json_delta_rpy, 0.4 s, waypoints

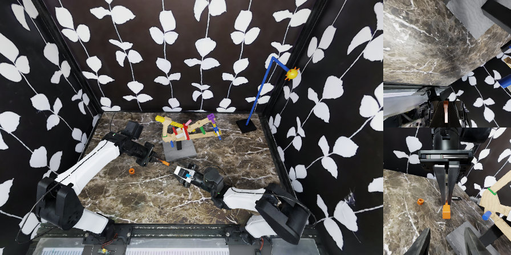R 232 16 183, 48 88 -6, 81 -42 41, 43. L 273 92 180, 4 -66 -75, 80 -42 42, 4. Camera -118 -48 892, 64 -1 -77, 0 -100 1

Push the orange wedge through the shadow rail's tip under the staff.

{"right": {"position": {"x": 14.2, "y": 20.7, "z": -3.7}, "rotation": {"roll": -0.1, "pitch": 0.3, "yaw": -1.1}, "grip": 0.47}, "left": {"position": {"x": 0.0, "y": 0.1, "z": 0.0}, "grip": 0.00}}
